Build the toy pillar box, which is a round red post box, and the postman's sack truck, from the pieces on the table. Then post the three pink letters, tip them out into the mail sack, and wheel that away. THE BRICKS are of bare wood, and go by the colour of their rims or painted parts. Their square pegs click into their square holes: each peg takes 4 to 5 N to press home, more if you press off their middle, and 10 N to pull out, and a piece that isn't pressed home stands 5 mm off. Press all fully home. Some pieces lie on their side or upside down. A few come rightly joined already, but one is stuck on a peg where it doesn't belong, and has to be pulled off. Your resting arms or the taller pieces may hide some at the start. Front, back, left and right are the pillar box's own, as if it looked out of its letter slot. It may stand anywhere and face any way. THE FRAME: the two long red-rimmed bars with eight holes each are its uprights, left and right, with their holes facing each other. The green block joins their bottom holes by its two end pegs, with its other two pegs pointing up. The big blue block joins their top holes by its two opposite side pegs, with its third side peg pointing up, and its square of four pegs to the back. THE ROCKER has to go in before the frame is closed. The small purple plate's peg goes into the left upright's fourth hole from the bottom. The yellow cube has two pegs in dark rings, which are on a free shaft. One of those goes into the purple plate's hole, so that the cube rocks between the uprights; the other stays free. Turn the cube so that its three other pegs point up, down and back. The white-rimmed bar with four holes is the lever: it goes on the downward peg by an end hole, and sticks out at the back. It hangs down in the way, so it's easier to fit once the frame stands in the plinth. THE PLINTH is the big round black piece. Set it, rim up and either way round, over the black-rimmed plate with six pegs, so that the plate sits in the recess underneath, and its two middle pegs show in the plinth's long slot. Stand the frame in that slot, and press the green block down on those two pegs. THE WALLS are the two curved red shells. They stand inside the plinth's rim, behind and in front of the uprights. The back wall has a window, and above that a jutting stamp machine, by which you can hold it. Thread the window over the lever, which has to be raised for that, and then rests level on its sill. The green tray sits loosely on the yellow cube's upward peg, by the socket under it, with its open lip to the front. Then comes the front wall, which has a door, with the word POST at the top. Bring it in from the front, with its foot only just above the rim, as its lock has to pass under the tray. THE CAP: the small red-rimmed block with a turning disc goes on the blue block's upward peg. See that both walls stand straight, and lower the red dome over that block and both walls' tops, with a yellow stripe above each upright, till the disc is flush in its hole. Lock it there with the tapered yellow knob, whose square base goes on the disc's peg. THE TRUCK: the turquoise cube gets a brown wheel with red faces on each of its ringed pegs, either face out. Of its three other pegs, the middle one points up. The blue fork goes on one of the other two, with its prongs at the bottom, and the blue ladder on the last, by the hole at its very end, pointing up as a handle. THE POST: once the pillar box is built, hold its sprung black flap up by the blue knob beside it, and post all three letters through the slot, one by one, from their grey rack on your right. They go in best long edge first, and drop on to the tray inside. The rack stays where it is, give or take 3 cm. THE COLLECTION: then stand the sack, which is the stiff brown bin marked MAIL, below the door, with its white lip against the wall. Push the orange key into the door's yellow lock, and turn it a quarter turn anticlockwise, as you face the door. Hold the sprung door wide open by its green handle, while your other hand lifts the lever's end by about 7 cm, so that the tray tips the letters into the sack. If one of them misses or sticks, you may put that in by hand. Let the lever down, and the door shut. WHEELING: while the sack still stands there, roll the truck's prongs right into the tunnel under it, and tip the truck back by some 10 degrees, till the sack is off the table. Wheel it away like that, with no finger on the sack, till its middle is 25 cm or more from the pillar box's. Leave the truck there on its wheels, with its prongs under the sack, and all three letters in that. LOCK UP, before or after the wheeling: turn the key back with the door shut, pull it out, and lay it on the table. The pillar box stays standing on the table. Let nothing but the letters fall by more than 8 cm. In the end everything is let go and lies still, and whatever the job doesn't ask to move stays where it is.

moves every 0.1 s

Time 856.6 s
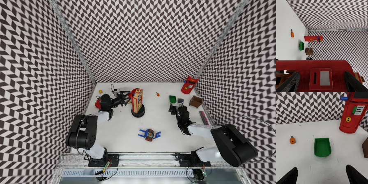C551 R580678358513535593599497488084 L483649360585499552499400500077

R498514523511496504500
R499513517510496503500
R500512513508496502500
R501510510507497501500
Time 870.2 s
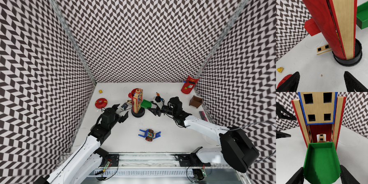C551 R518655341415529544546501589060 L472656335533544583576540449077

R500494500 L501494499
R500494500 L502494499
R500494500 L502495499
R500494500 L501495499
R500495500 L501495500
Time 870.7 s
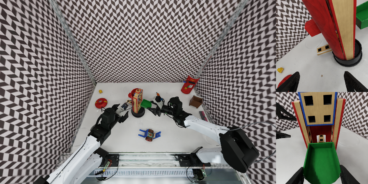C551 R518654341415528544546500589060 L472655334533544584576540449077

R500496499 L501495499
R500496499 L501495500
R500496499 L501495500
R500496499 L501495500
R500496499 L501495500
R500497499 L501495499
R501497499 L501496499
R500499500 L501497499
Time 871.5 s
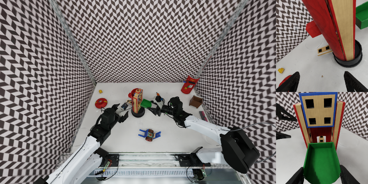C551 R518653341415527544546500589060 L472654334533542584576540449077

hold
hold
hold
hold
R499500501
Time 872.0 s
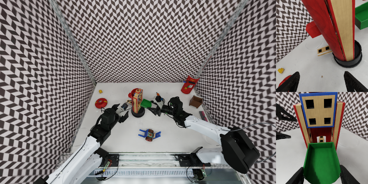C551 R518653341415527544546500589060 L472654334534542584576540450077

R498500502
R496500502500501501490
R495501503
R495503503
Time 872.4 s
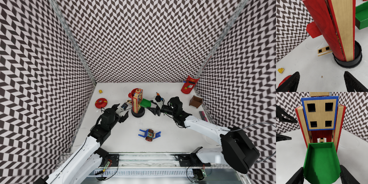C551 R517652341414526545546500589060 L472654334533542584577540450077

R496505504
R496506505498502499490
R496507505
R497507504
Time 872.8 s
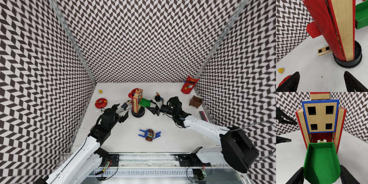C551 R516651342414525545547499588060 L472654334533542584577540450077

R498509504
R499509503
R499509503
R499508502
R499508502
R499508502
R499508502
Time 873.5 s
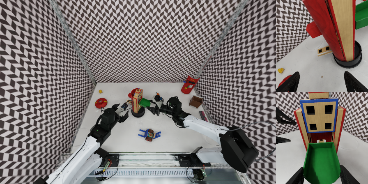C551 R516652342415526546547500588060 L472654334533542584577540450077

R499508502
R499507502
R499504501
hold
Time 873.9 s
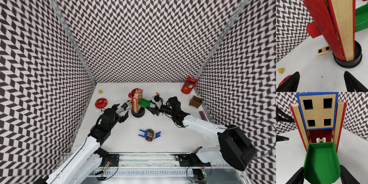C551 R515654342415527546547501588060 L472654334533542584577540450077

hold
hold
R497500502
R495500503
R495500503501500500490
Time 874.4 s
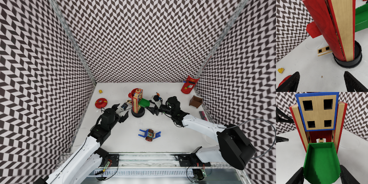C551 R514653343415527545547500588060 L472654334533542584577540450077

R495501502
R495500503
R495500503
R496499504
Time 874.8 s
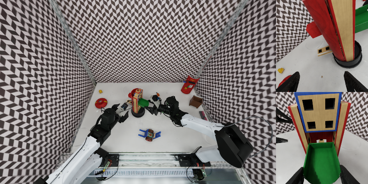C551 R513654344415527545547500588060 L472654334533542584577540450077

R498500502
hold
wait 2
R498500502
R496500503
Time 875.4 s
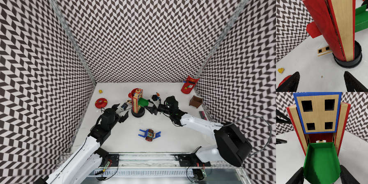C551 R512654344415527546547500588060 L472654334533542584577540450077

R492500505
R490500506
R488500507
R488500507
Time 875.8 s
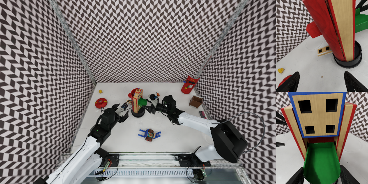C551 R509654346415527545547500588060 L472654334533542584577540450077

R491500506
R493499505
R494499505500500501490
R494499505
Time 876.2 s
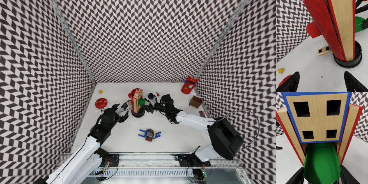C551 R506654348415527545547500588060 L472654334533542584577540450077

R494500504
R494500503
R495500503
R496500503
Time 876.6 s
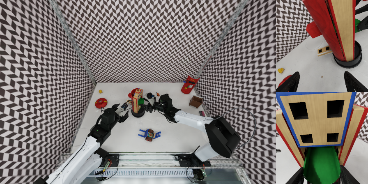C551 R504654348415526545547500588060 L472654334533542584577540450077

R498500502
hold
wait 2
R499502501
R499504501
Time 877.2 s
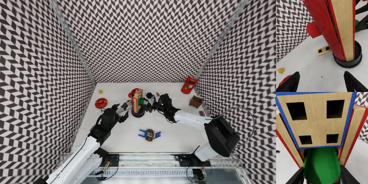C551 R504654349415526545547500588060 L472654334533542584577540450077

R499506501
R499507500499500499490
R499506500
R500506499
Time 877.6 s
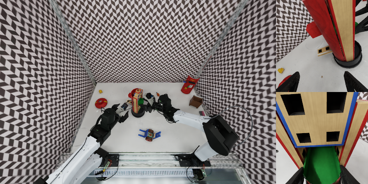C551 R503656349415526545547500588060 L472654334533542584577540450077

R500504500
R501503500
R501503500
R500503500
R500503500
R501503500
R501503500
R501503500
R501503500
R501502500
R501503500
R501503500
R501503500
R501502500
R501502500
R501502500
R501502500
R501503499
R501502500
R501502500
R501502500
R500502500
R501502500
R501502500
R501502500
R501503500
R501503501501500501490
R502505501
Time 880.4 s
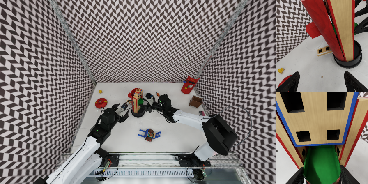C551 R503656349415526545547500588060 L472654334533542584577540450077

R503506500501501502490
R504507499
R504508499
R504508500
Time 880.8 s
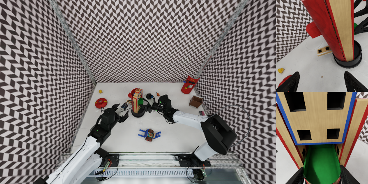C551 R503656349414524546547499588060 L472654334533542584577540450077

R504508500
R503508499
R503508499
R503508499
R504508500
R503508499
R503508499
R503508499
R504508500
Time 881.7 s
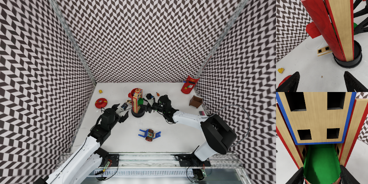C551 R503656349414523546547499588060 L472654334533542584577540450077

R504508500
R503508499
R502508499
R502508499
R503508499
R502508499
R502508499
R502508499
R503508499
R503508499
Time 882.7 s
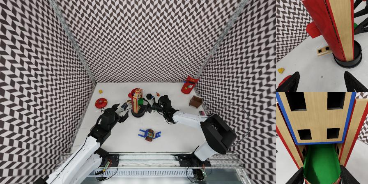C551 R503656349414523546547499588060 L472654334533542584577540450077

R502508499
R502508499
R502507499
R502507499
R502507499
R501505499499500499490
R500502500
R500504499
R500506499
R500510498497500498490
R501513498496500497490
R501514498496501497490
R502516498495501497490
R502518497494501496490
R502520497494501496490
R502521497494501495490
R502522497494501495490
R502523496493501495490
R502523496493501495490
R502523497493501495490
R502523496494501495490
R502522496494501495490
R503523497494501495490
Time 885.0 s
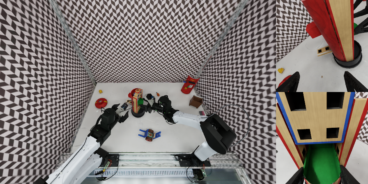C551 R503656349414522546547500588060 L472654334533542584577540450077

R502523497493501495490
R502523496493501495490
R502522497493501494490
R501512498496500497490
R500502500499500500490
R501505500
R501507499498500498490
R501511498497500497490
R501515497496500496490
R502519497495500496490
R503522496494500495490
R503526496493500494490
R504529495492500493490
R504530495491501493490
R504532495491501493490
R505534494490501492490
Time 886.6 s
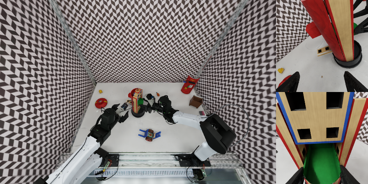C551 R503656349414522546547500588060 L472654334533542584577540450077

R505536494489501492490
R505537494489501491490
R505538494489501491490
R505539494489501491490
R505539494488501491490
R505539494489501491490
R505539494489501491490
R505539494488501491490
R505539494488501491490
R505539494489501491490
R505539494489501491490
R505539494488501491490
R503520497494500495490
R500502500499500500490
R501505500499500499490
R501508499498500498490
R501512498497500497490
R502516497496500496490
R502519497495500495490
R503523496494500494490
R503527495493500493490
R504531495491500492490
R505534494490500491490
R505538493489500491490
R506542493488501490490
R506545492487501489490
R507548492486501488490
R507549491486501488490
R507550491486501487490
R507552491485501487490
R507553491485501487490
R508554491485501487490
R508553491485501487490
R508554490485501487490
R508554490485501487490
R508554491485501487490
R508554491485501487490
R508553491485501487490
R508554490484501487490
R508554490484501486490
R506544491486501488490
R504535492488501489490
R503528493490501490490
R502521495492500492490
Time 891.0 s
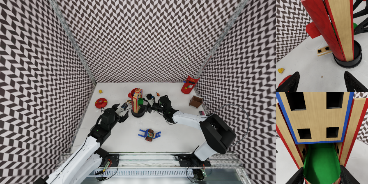C551 R503656349414522546547500588060 L472654334533542584577540450077

R501516495493500493490
R500512496495500494490
R500509496496500495490
R500507497497500496490
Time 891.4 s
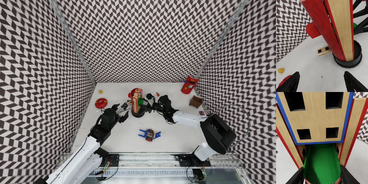C551 R503656349414522546547500588060 L472654334533542584577540450077

R500507496496500496490
R500507496496500496490
R500507496497500496490
R500507496497500496490
R500507496497500496490
R500507496497500496490
R500507496497500496490
R500508497497500496490
R500507497497500496490
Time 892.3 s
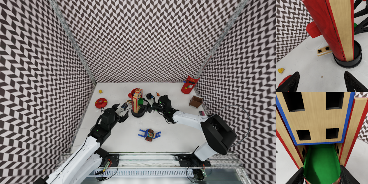C551 R503656349414524546548501588060 L472654334533542584577540450077

R500507497497500497490
R500507497498500497490
R500507497498499498490
R500507497498499498490
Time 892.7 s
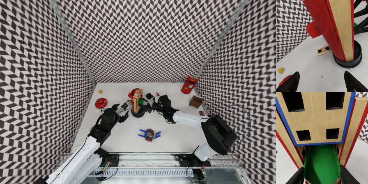C551 R503656349415524546548500588060 L472654334533542584577540450077

R500503499499499499490
R500499501500499501490
R501498501500499500490
R501497501
R501496501499499499490
R502495501499499498490
R501496499
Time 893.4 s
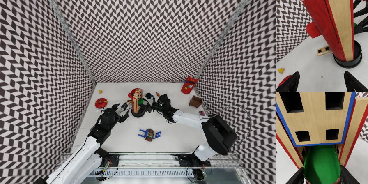C551 R503656349415526546548501588060 L472654334533542584577540450077

R500496497
R499495498
R500495498
R499491499502498502490
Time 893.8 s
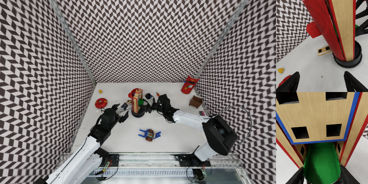C551 R503658349416530545548502588060 L472654334533542584577540450077

R499489499503498503490
R499488500503498503490
R499488500503498503490
R499488500503498503490
R499488500503498503490
R499488500503498503490
R499489500503498503490
R499489500503498503490
R499489500503498502490
R498489499503498502490
R498489499503498503490
R499489500503498503490
R499489500503498503490
R499489500503498503490
R498489500503498503490
R498489499503498503490
R498489499503498503490
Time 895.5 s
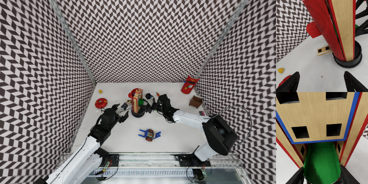C551 R503658349416530545548502588060 L472654334533542584577540450077

R498489500503499503490
R499489500503499502490
R499489500503499503490
R499489500503499502490
R499489500503499502490
R499489500503499503532
R499489500503499503532
R499489500503499503527
